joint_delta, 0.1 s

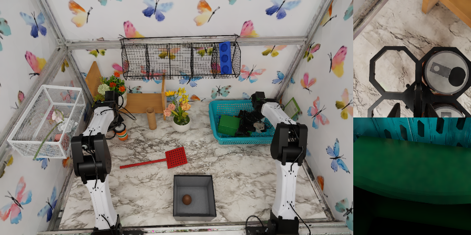R joints -1 136 116 -57 -21 103, 510 -274 42, 22 37 -91, -95 27 -12, 90. L joints 4 121 103 -50 -17 -34, 486 389 108, 34 32 -88, 66 -76 -2, 27. Camera -132 63 886, 65 -1 -76, -2 -100 -1

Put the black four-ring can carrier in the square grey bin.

R500500500500500500499 L505512483539517517499
